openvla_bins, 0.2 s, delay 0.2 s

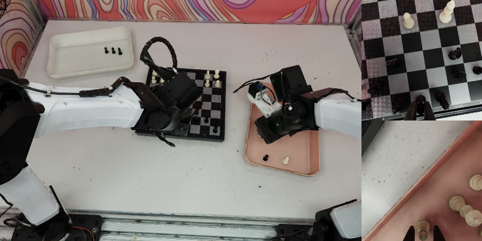R 225 26 777, -16 22 96, 87 -43 24, 19. L -16 0 764, 15 5 99, 97 21 -15, 7. Camera 708, -1 -53 -85

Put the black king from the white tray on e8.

128 128 128 128 128 128 52 128 128 128 129 128 128 0
